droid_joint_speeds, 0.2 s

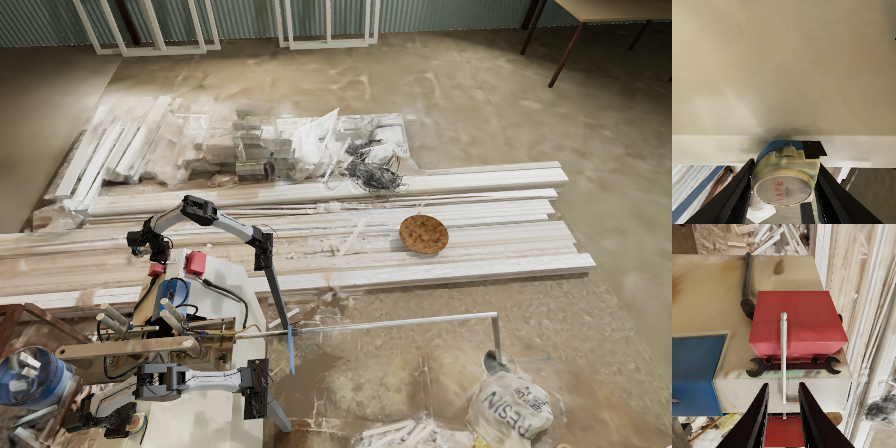R joints 4 128 100 -54 1 4, 463 -281 33, 15 -1 -99, -1 -100 1, 31. L joints 10 134 108 -66 -1 11, 435 394 22, -3 2 -100, -2 -100 -2, 59. Camera -273 641 1414, -5 -61 -79, -100 9 0

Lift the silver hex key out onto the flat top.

[0.00, 0.00, 0.00, 0.00, 0.00, 0.00, 0.67, 0.00, 0.00, 0.00, 0.02, 0.00, 0.00, 0.48]
